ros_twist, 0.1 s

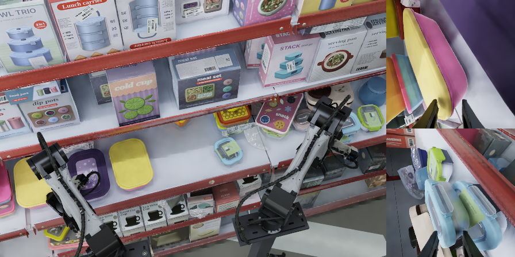R 307 -609 83, 47 -74 -48, -25 41 -88, 31. L 323 411 50, 61 51 -61, -44 -42 -79, 31. Camera -423 113 1562, 50 -13 -85, -25 -97 0

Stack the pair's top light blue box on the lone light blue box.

right_twist: {linear: {x: -0.018, y: -0.009, z: -0.008}, angular: {x: 0.00, y: 0.06, z: -0.08}}
right_gripper: {position: 0.020}
left_twist: {linear: {x: 0.006, y: 0.003, z: 0.000}, angular: {x: 0.00, y: 0.00, z: 0.00}}
left_gripper: {position: 0.020}
